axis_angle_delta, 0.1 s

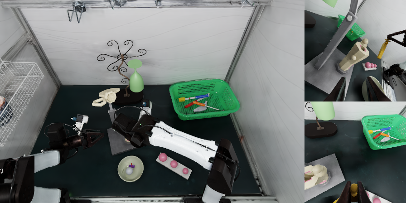R 282 -58 239, 75 -20 -63, -15 -98 13, 12. L 284 176 145, 40 -90 -15, -66 -40 64, 38. Camera -140 -65 878, 65 0 -76, -1 -100 0

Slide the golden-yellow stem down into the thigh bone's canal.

right position: 1.5 3.6 4.6; rotation: -0.41 -0.76 0.51 15.4; gripper: 0.0
left position: 0.0 0.0 0.0; gripper: 3.9
